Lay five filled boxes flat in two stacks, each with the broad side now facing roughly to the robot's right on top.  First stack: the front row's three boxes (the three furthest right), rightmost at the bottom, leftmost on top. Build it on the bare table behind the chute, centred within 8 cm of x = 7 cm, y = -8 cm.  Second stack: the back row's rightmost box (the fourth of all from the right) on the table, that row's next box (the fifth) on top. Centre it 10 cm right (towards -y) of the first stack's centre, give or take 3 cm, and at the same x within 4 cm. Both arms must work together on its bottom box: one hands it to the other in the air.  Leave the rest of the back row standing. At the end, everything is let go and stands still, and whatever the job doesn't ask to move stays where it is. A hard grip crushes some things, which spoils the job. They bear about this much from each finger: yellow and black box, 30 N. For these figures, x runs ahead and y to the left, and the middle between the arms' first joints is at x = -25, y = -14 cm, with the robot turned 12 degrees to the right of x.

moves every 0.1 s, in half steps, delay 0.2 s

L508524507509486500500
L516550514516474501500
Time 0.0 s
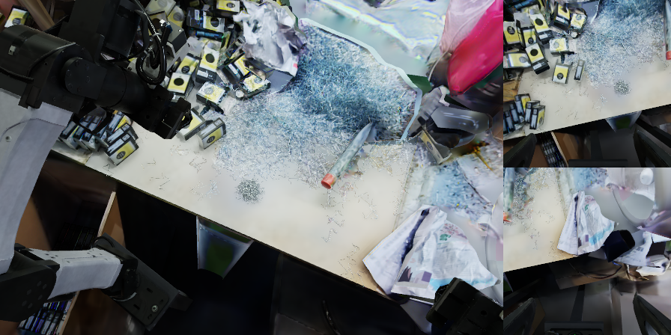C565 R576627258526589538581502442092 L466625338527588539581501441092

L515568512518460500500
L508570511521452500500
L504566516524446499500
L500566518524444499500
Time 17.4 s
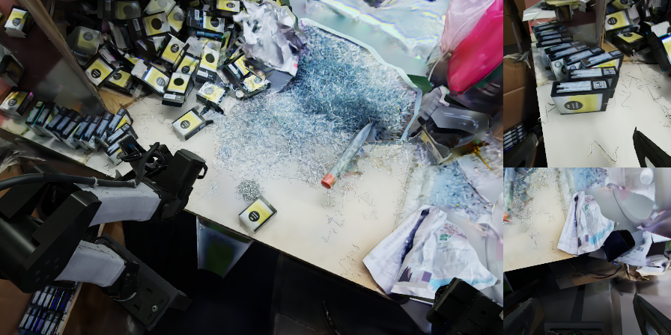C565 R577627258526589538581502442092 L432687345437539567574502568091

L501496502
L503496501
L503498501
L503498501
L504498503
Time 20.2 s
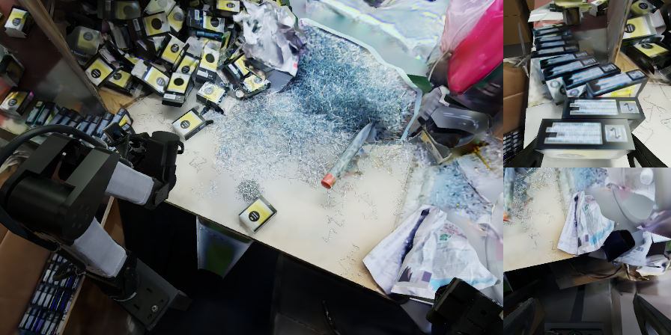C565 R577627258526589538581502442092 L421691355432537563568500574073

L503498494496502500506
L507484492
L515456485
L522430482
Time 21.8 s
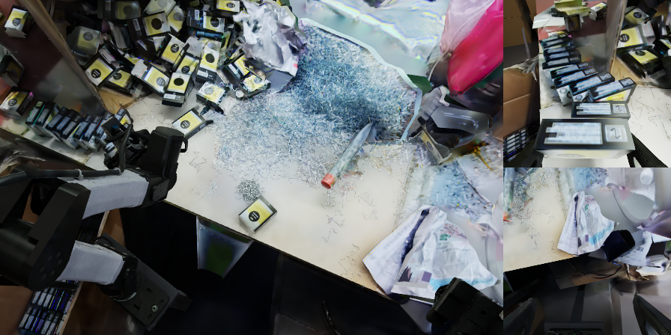C565 R577627258526589538581502442092 L424683352432538562568502573073

hold
L529496491490500489500
L558492481477502478500
L558486494492500472500
L568484500501496459500
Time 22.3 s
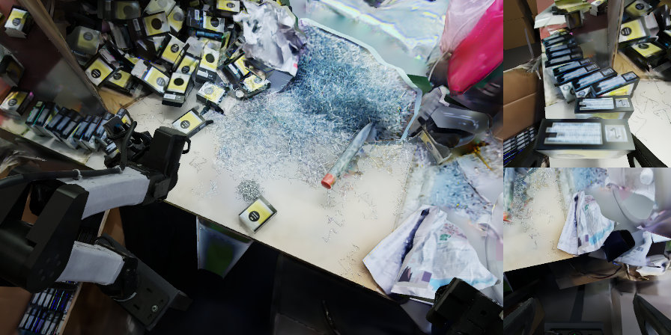C565 R577627258526589538581502442092 L426683348432545557569515571073

L574494486487496459500
L563500487488496465500
L571502489488494461500
L577508479478494462500
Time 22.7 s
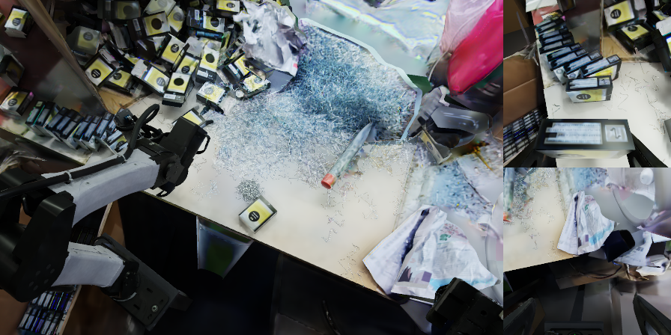C565 R577627258526589538581502442092 L437678348440557555571507570073

L565514482479496468500
L571514480477496465500
L574516470470498464500
L564516475473498471500
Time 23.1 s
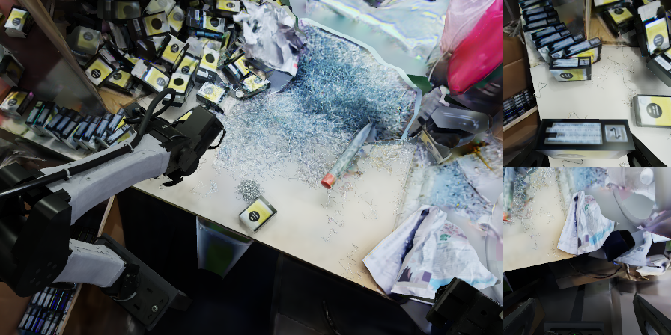C565 R577627258526589538581502442092 L446676346448570549571503571073

L571518472472498469500
L575518462465498469500
L565518468470498473500
L569520464468498469500
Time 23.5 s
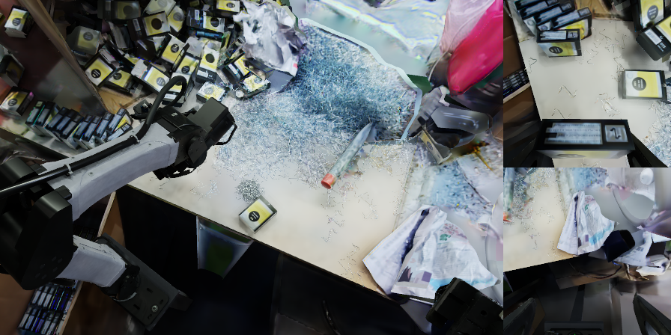C565 R577627258526589538581502442092 L457675342459582540572501570073

L573522454464500470500
L561520461469500476500
L568522457465500473500
L573522450462500470500
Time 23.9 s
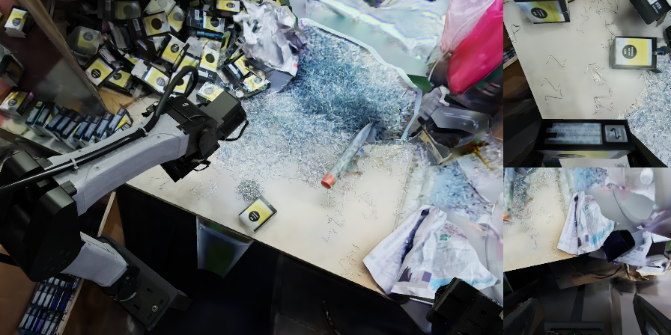C565 R577627258526589538581502442092 L467674339472591531572499569073

L562522458466500475500
L567522451463500472500
L572524444460500471500
L560522450465500476500
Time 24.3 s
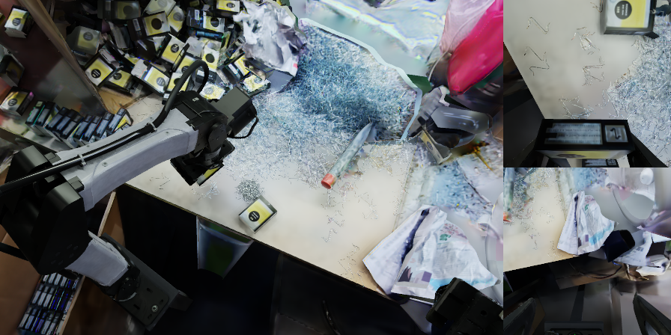C565 R577627258526589538581502442092 L476675335484597520573498569073

L564524446462500475500
L571524442460500471500
L561522448465500476500
L567520442461500473500
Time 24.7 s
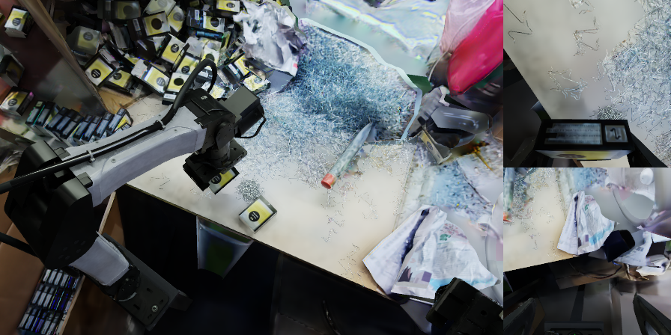C565 R577627258526589538581502442092 L485677329497600507573497568073

L576520442459500470500
L566518449464500474500
L564518446460500471500
L563516448459500470500
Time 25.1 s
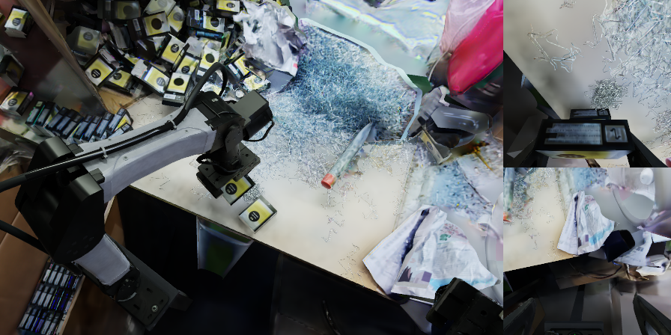C565 R577627258526589538581502442092 L494679323509599494574498567073

L553516454464500474500
L538528457471500484500
L526538464477500490500
L514546463478500496500
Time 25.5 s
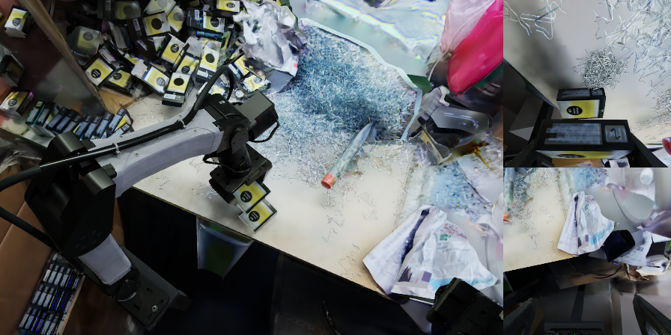C565 R577627258526589538581502442092 L502680320522596485574494567073

L503552462476498501500
L501546463479498502500
L502540465480500501500
L500538466480500501500
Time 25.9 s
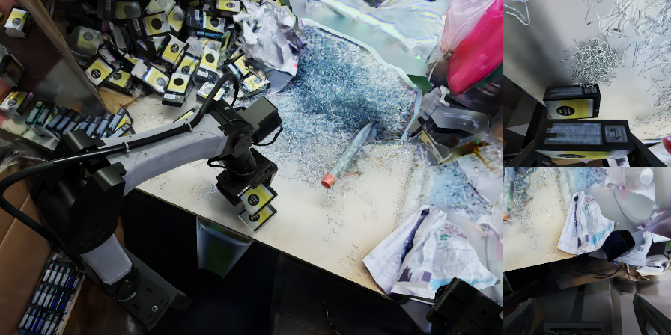C565 R577627258526589538581502442092 L505684319525595483574493567073

L501540468480500501500
L498542467481498503500
L498536467481498503500
L494528467481498503500
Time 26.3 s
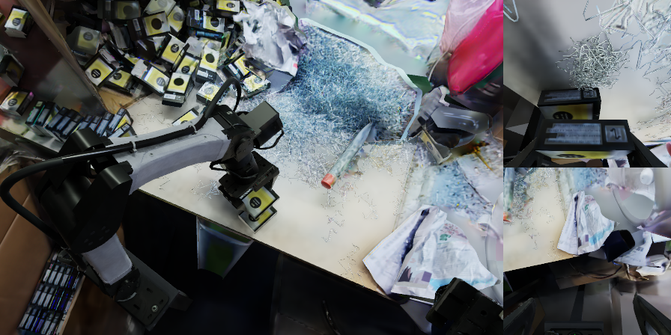C565 R577627258526589538581502442092 L506686319526595482574493567073

L496524471481500503500
L494524472481500503500
L496524471483500502500
L497522472483500502500
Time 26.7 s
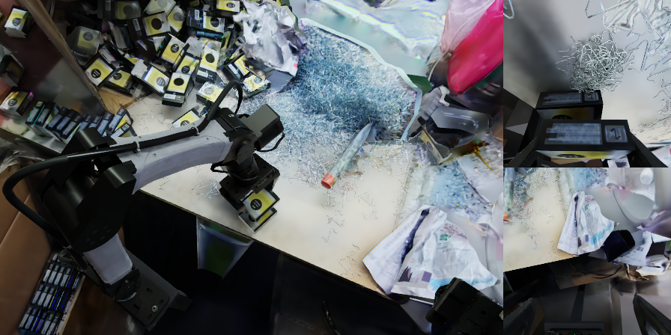C565 R577627258526589538581502442092 L506687318525595481574494567073

L496518475486500503500
L499510485491500500500
L497504490
L497502495
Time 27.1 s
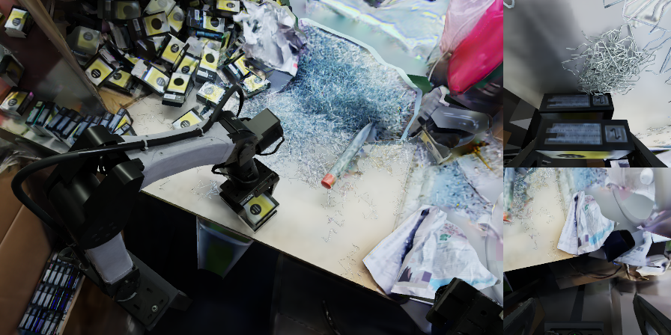C565 R577627258526589538581502442092 L505690315525594476574498567073

hold
hold
hold
hold
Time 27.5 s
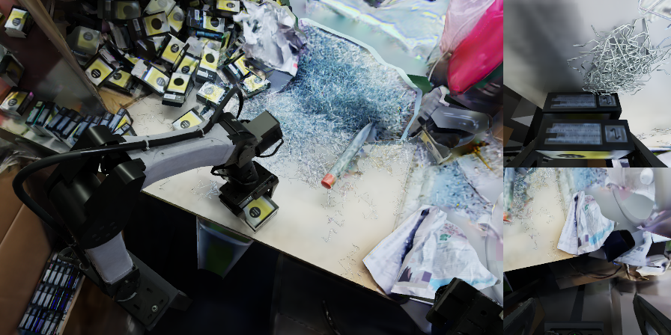C565 R577627258526589538581502442092 L505690314525593474574499568073

L498504501499500503500
L498508501
L498512501497500504500
L497516499497500506500
L497512499497500504519
L499506503499500503519
L499504503501500502511
L499504503
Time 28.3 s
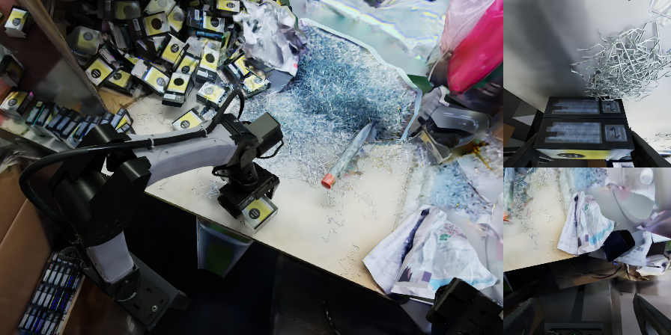C565 R577627258526589538581502442092 L505692314523593473574501568090

L499504503
L498504501
L506466508509500491500
L512426514518500479500
L484422526529498491500
L454430538536498508500
L454462533528498515500
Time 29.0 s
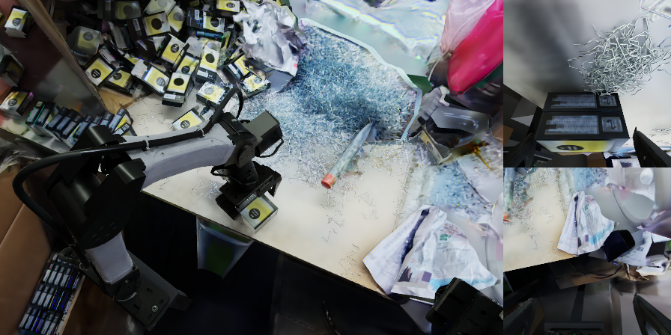C565 R577627258526589538581502442092 L506686315528593477574494567091

L445474545533498523500
L433470553537498528500
L447466549535498520500
L443462555540498520500
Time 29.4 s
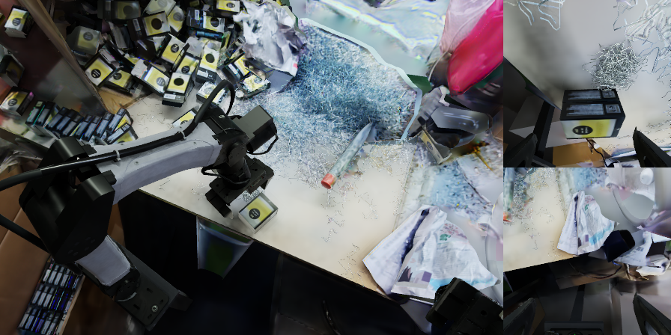C565 R577627258526589538581502442092 L497684317515598487574498568091

L431462557541498526500
L441466547532500522500
L432470552536500526500
L423470552538500530500
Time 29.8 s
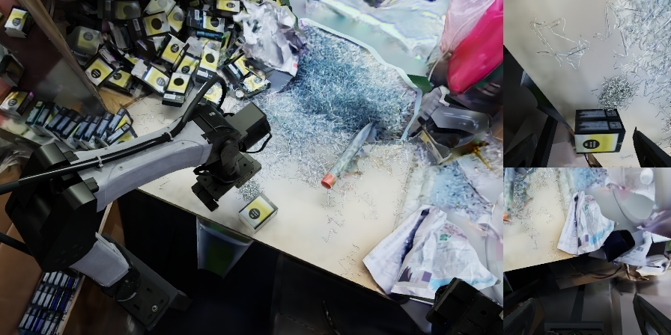C565 R577627258526589538581502442092 L489681322504600501573496568091

L435472544531500524500
L426476544534498530500
L416482547537498535500
L400484551541498539500
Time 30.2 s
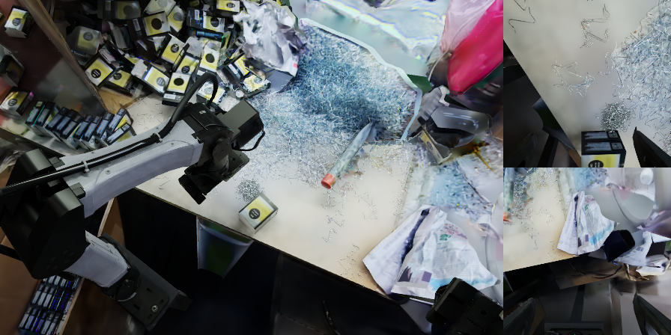C565 R577627258526589538581502442092 L481679328493599514573496568091

L397482557543498543500
L396484560546498544500
L396486560547498545500
L421482544534498534500
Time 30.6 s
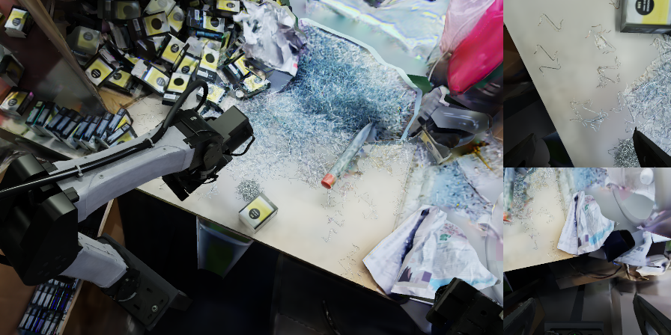C565 R577627258526589538581502442092 L468680333474592529572498569091

L422482541533500537500
L421488547538500537500
L428488536528500532500
L423488534529498537500
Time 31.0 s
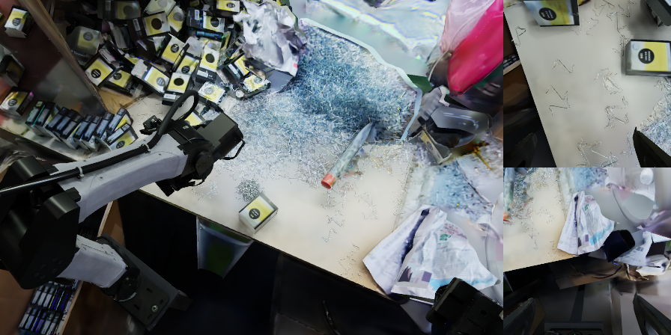C565 R577627258526589538581502442092 L457683339460581543571498570091

L420490540534498539500
L427488529528498535500
L425488524523498540500
L432486529524498537500
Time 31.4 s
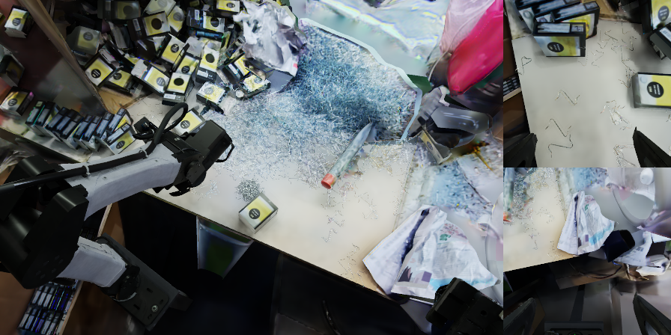C565 R577627258526589538581502442092 L447685344450569552570497571091

L427490525522498538500
L443490512512498535500
L447492507506498533500
L455492510509498529500
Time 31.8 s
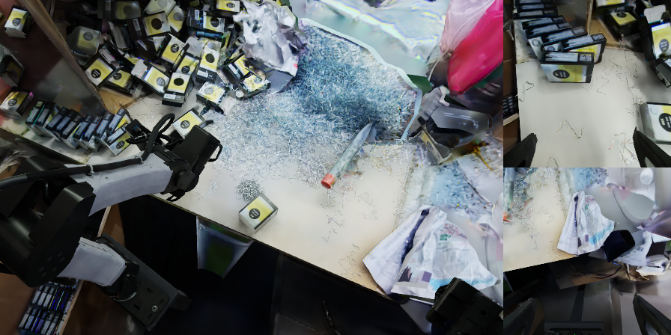C565 R577627258526589538581502442092 L440686348443556560570495571091

L455492508508496528500
L457494505503496528500
L462492504504496525500
L463492504503496523500
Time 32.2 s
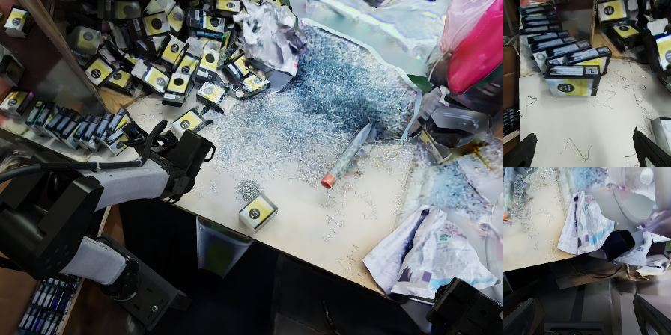C565 R577627258526589538581502442092 L436687351439548563570495571091

L464492501501496524500
L464494501502496521500
L470494498501496520500
L475492495498496517500
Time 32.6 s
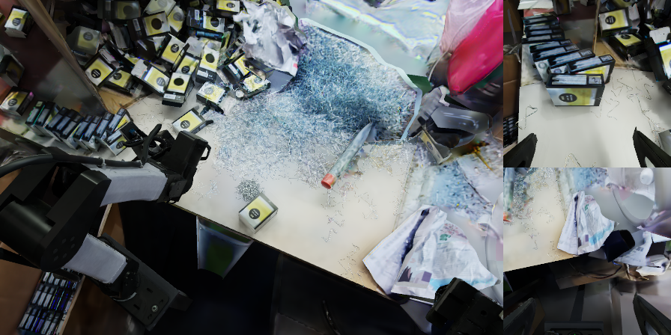C565 R577627258526589538581502442092 L433688353437543565570495571091

L479490495497496515500
L482488496499496512500
L483488498499496512500
L485490497500496509500
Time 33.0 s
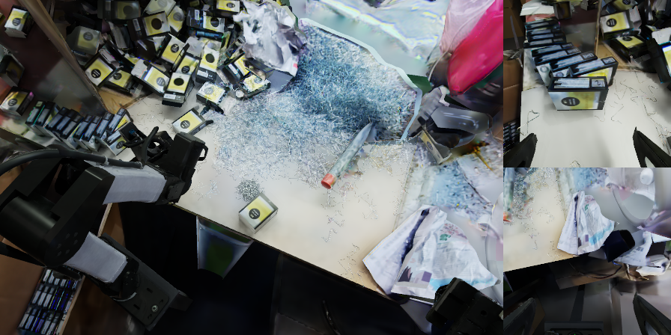C565 R577627258526589538581502442092 L432688352436541564570499571091

L487490498502496508500
L492492498
L495496498
hold
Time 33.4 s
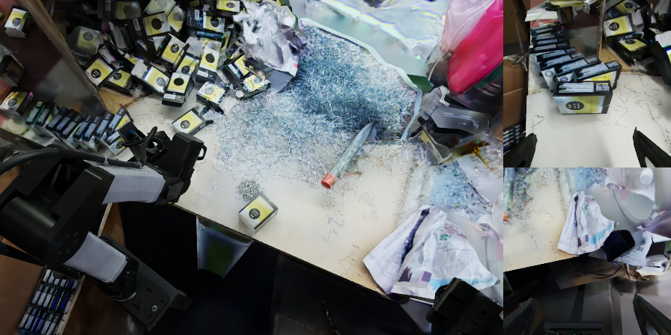C565 R577627258526589538581502442092 L430687352433538563569501572091

hold
hold
hold
L489506513499498498500
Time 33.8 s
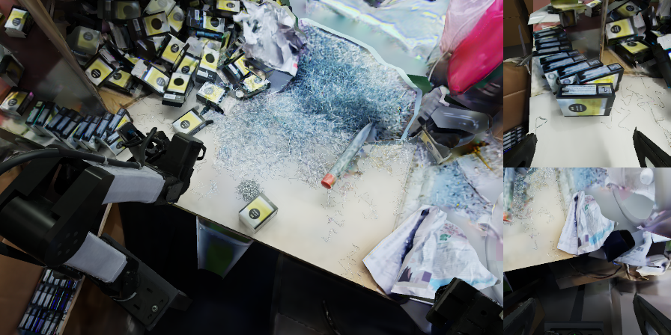C565 R577627258526589538581502442092 L430687352432538563569502573091

L474512523499494498500
L468522528496494500500
L470528529491500500500
L476528531491504500500
L479528529489506501500
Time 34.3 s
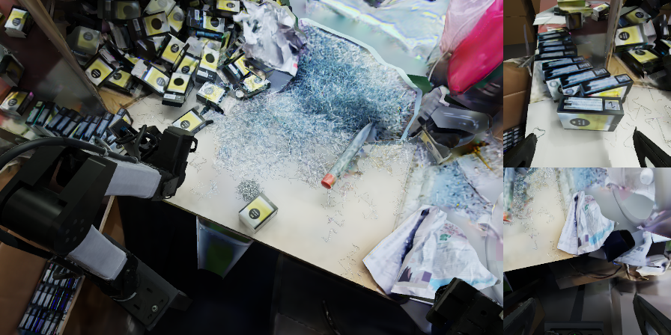C565 R577627258526589538581502442092 L424688356429536560564498577091

L485530524488508502500
L491526521487510500500
L498520517488510499495
L502516512492510498495
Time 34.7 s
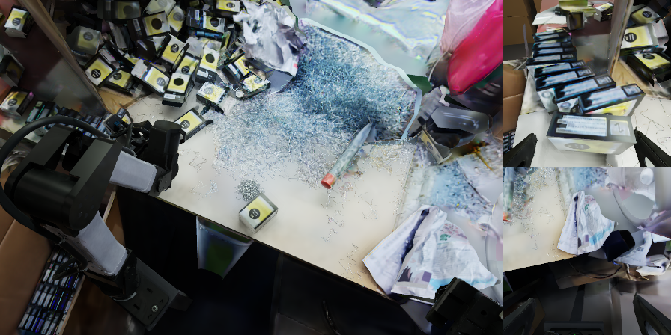C565 R577627258526589538581502442092 L420690360428536560564499577091

L508514511495508498493
L508512507495506498493
L507512505495506498493
L507510505496506497493
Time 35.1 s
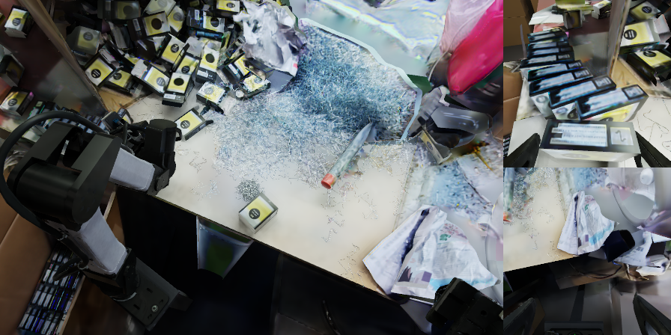C565 R577627258526589538581502442092 L419691361429536560565501576081

L507510505496506497493
L506508503496504497493
L504506503499502498493
L504506503499502498495
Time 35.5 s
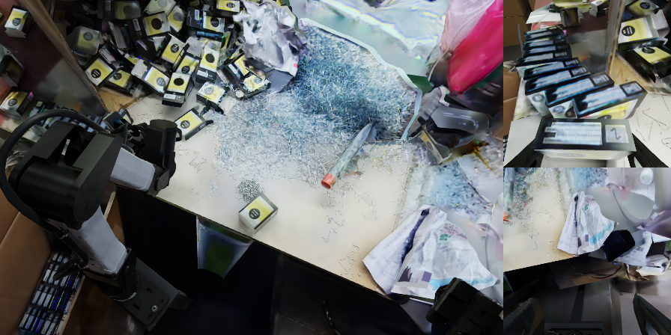C565 R577627258526589538581502442092 L419692361430537561566502575073

L504506503499502498495
L506494499499502498506
L510480497
L518450491
